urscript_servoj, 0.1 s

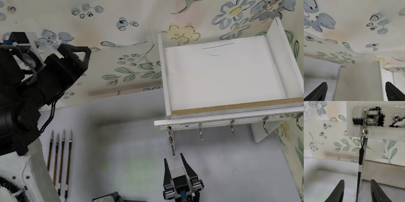R joints 96 63 27 27 77 6, 140 30 249, 95 31 -4, 31 -95 4, 42. L joints 18 80 117 -72 28 -30, 325 253 455, 83 -23 -51, 19 -74 65, 88. Camera 38 5 881, 40 14 -91, 5 -99 -13
servoj([1.6673, 1.1041, 0.4746, 0.4787, 1.3446, 0.1122]) # right
rq_move(142) # right
servoj([0.3186, 1.4029, 2.0494, -1.2638, 0.4946, -0.5220]) # left
rq_move(16) # left

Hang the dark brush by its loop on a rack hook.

servoj([1.6801, 1.0766, 0.4821, 0.4280, 1.3838, 0.1468]) # right
rq_move(140) # right
rq_move(14) # left
